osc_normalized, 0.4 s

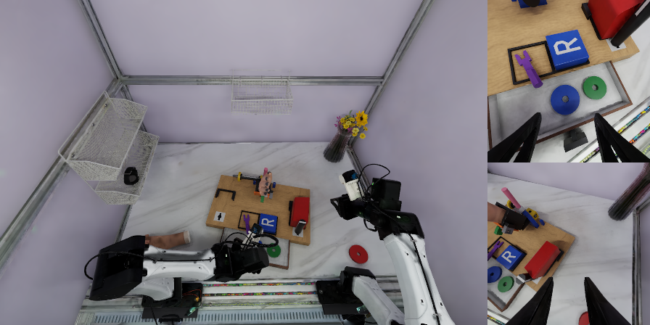R 254 -283 218, 68 23 -70, 31 -95 0, 41. L 131 21 74, 53 -38 -76, -51 -86 7, 75. Camera -119 71 883, 63 -2 -77, -2 -100 1

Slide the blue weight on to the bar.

[0.000, 0.000, 0.000, 0.000, 0.000, 0.000, 0.12, 0.002, -0.002, 0.001, -0.006, 0.001, -0.001, -0.58]
